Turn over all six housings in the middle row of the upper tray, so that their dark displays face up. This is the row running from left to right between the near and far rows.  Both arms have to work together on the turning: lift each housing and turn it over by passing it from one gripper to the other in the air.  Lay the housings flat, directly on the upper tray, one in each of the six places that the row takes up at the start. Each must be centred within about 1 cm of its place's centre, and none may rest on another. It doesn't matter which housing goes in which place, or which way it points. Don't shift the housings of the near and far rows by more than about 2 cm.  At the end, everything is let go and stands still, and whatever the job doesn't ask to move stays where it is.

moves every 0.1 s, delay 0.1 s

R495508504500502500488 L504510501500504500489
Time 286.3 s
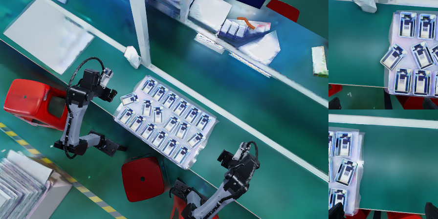C577 R582759254522588541587502451093 L428759339526589538585498448093

R490517509500503501488 L508520502501507500489
R484526514501505501494 L514531504502512500494
R483526517503507499500 L519532506505516499500
R484525519504510498500 L523530509507518498500
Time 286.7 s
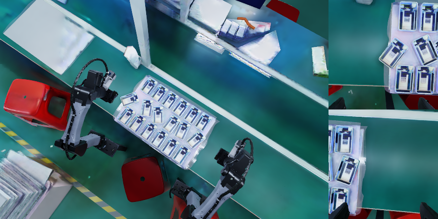C577 R578767256519591538587503450082 L429769338525591532582498443083

R492513515505509497500 L519518510508514497500
R494514516506510497500 L520518511508515497500
R492517517506511498500 L521521512509516496500
R487524519505511498500 L523530510507518497500
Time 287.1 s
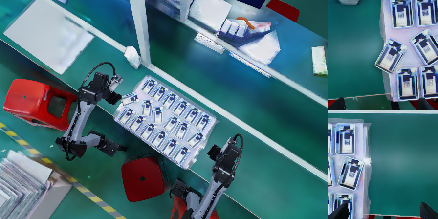C577 R572776261521591537584503446082 L433779340529591530574499432083

R491516516505509499500 L520521509507515497500
R493515517505510498500 L521519511507515496500
R492517518506511498500 L523524512507516496500
R486526520505511499500 L524534510505518497500
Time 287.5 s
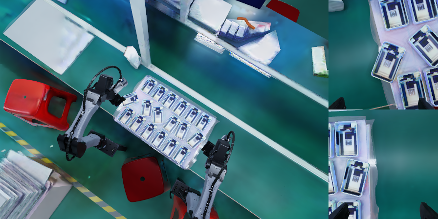C577 R567784265523590536581503441082 L437789341533590529563501423083

R490520517504509499500 L521527508504515498500
R492519518504510499500 L521525510505516497500
R492521520504511499500 L523526511506517496500
R486529521503510499500 L524535510505518497500
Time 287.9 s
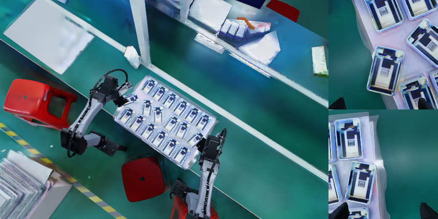C577 R562793269525590536577504436082 L441800342536590525552502414083

R491523517503509499500 L521527507504515497500
R492522518504510499500 L519522508505513497500
R490522520505511499500 L517519508506511496500
R487527521504510499500 L516523506504510496500
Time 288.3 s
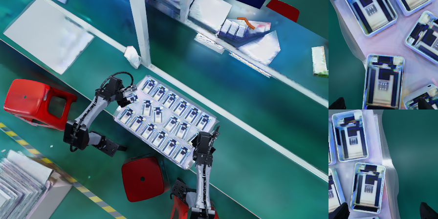C577 R557802274526590534573505432082 L445810344539590521540504409083

R490523516503509499500 L513520504502508497500
R495518513504508499500 L511513504503506497500
R498514511504507498500 L510507504503504496500
R498515509503506498500 L508506501502503496500
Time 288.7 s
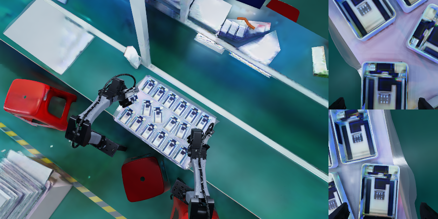C577 R552810278528590534569506428082 L447817345540589520535506406083

R498515507502505498500 L507506501501503497500
R499513506502504498500 L507506500500503497500
R500509505501503498500 L506505500500502497500
R501508504501503498500 L506504498499502498500
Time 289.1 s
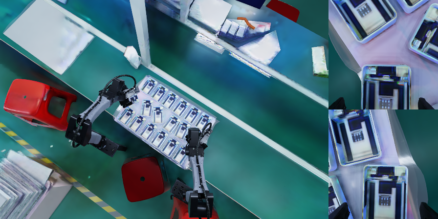C577 R551815280529590534567507426082 L448818345541589521534507406083

R502508502501502498500 L505502498499502498500
R502509501 L505501498499502498500
R502510500 L505501498499502498500
R502507501 L505501498499502498500
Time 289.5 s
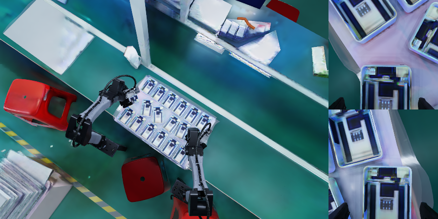C577 R550817281529589535566507425082 L448819345541589521534507406083

R502504501 L505501499
R502502500 L504500499
R502502500 L502500500
R502502499
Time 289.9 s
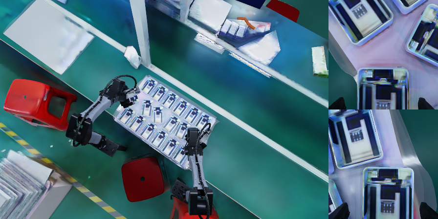C577 R551819281530589535566508425082 L449819345543588520533505406083

R502501499
hold
hold
hold
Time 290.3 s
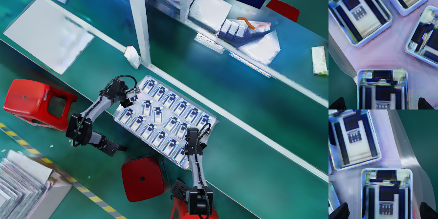C577 R551819281531589535565506425082 L449819345543588520532505406083

hold
R499506498497500500500 L499505501498499501500
R499510497495500500500 L499510501497499501500
R498513497494501500500 L499512502496499502500
R499510498495501500500 L499510503497499502500
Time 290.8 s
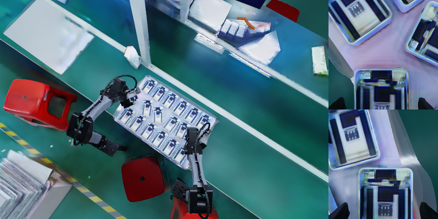C577 R551821280531589532565504424082 L449821345542589517532503405083

R499507499496501500500 L500507504497499501500
R499505500497500500500 L500505505498499501500
R499505500497500500500 L500504506498499501500
R499504500497500500500 L500503506
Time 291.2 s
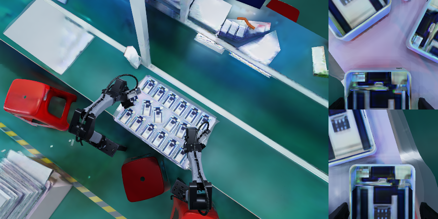C577 R551825279532591527565500424082 L449826344540591513532500405083

L500500505
R500499502 L501498505
R500496502 L501496505
R500496503 L501496505
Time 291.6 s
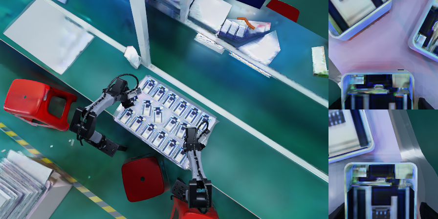C577 R550827279532591525565499424082 L449827344539591512532498405083

R500496503 L500496505
R500496503 L500496505
R500497502 L500497504
L499498502
hold
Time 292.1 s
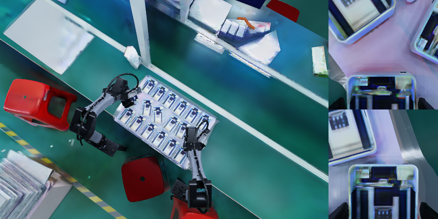C577 R550826280532591526565499424082 L449826345540591513532499405083

hold
hold
hold
hold
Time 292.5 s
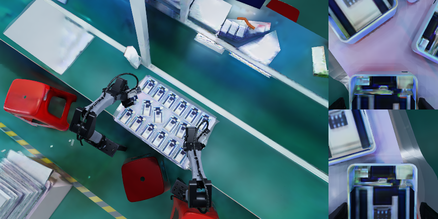C577 R550826279532591525565499424082 L449826346540591513533500405083

R500499501500500500479 L500501499499500500478
R500499501500500500479 L500500499499500500478
R499490500504500500489 L500494500501499499488
R499482499507500501494 L500489501503499499495
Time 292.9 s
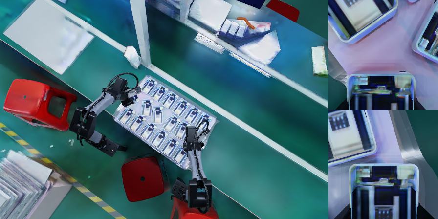C577 R550825280532591525565499424067 L449826346540591513533499406067

R499472498510500501494 L500480502506499497495
R500467497512499501494 L500471503509500496495
R511479489509497499504 L500467503511500495505
R523493483504494498500 L500471501510500496500
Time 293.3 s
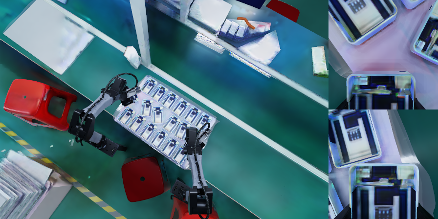C577 R550818280532588534565506424067 L449821346542589517533503406067

R533504478501491497500 L500481499507500497500
R537504481501488496500 L499490497504500498500
R534501484503484496500 L499495496
R522498494505485497500 L499496496
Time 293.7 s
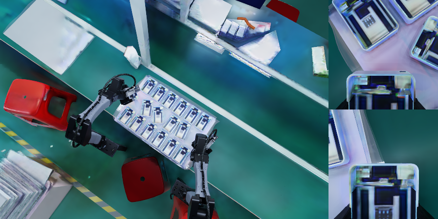C577 R562819271533588533567503426067 L449815347544587523533508406067

R522498495505484497500 L499496496
R525499494505483497500 L499496497
R529500490505483496500 L499496497
R521497494505485496500 L499496497
